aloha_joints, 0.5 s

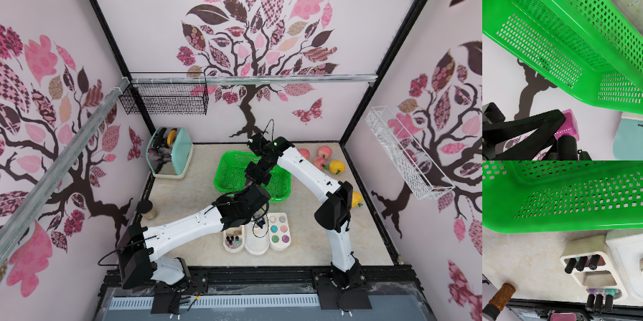R joints 39 122 126 -80 -22 67, 312 35 203, -5 43 -90, -43 -82 -37, 16. L joints -61 82 66 -36 -39 105, 268 45 219, 79 -11 -60, -26 83 -49, 14. Camera -132 65 887, 64 0 -76, -1 -100 -1
[-1.062, 1.424, 1.154, -0.623, -0.677, 1.825, 0.15, 0.688, 2.128, 2.201, -1.397, -0.377, 1.171, 0.17]

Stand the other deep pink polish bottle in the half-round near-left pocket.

[-1.062, 1.424, 1.154, -0.623, -0.677, 1.825, 0.07, 0.688, 2.128, 2.201, -1.397, -0.377, 1.171, 0.33]
